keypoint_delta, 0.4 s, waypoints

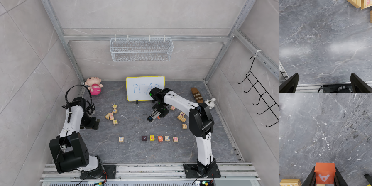R 146 821 459, 1 100 -1, -69 1 73, 28. L -306 778 348, 0 100 -1, 100 0 -8, 93. Camera 884, 1 77 63, 100 -1 0

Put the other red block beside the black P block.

R415499420488501529517500473 L500500500505500499496500500
